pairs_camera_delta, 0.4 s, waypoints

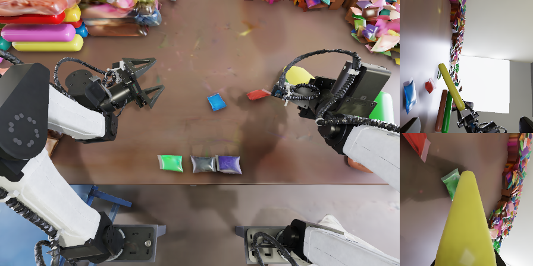R 306 -121 512, 20 -51 84, 13 -84 -53, 33. L -124 -164 526, 79 -55 27, -6 -50 -86, 93. Camera 549, 0 -42 -91

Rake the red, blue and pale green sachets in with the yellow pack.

R: position x=-13 y=+84 z=-7 rotation rx=-6.1 ry=-0.8 rz=+1.1 grip=-33 | L: position x=+0 y=+0 z=+0 rotation rx=-0.1 ry=+0.0 rz=+0.0 grip=+1
